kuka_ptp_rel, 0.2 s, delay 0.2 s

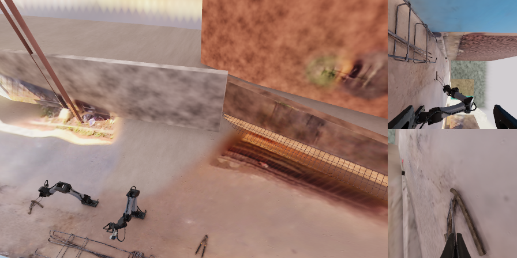R joints -82 115 76 4 -1 70, 79 -866 136, 13 -82 -56, -41 47 -78, 5. L joints -1 60 24 34 61 -89, 274 161 260, 47 -88 -2, 2 -1 100, 92. Camera 646 1150 2292, -68 -16 -71, -22 98 0

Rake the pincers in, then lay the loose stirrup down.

R: PTP_REL {A1 -1.27, A2 -4.19, A3 -5.10, A4 0.44, A5 -0.56, A6 -0.89}
R: GRIP(0.0)
L: GRIP(92.8)
